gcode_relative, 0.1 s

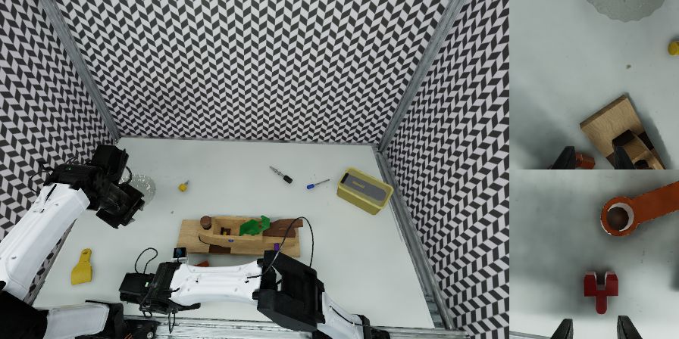R 91 138 41, 26 6 -96, 15 -99 -2, 34. L 259 284 178, 26 -2 -96, 84 -48 24, 30. Camera -110 -51 817, 65 2 -76, 4 -100 1

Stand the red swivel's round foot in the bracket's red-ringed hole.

T1 G91 G1 X0.5 Y0.1 Z-2.8 A0.0 B0.0 C0.0 S34.1
T2 G91 G1 X0.0 Y0.0 Z0.0 A0.0 B0.0 C0.0 S29.9
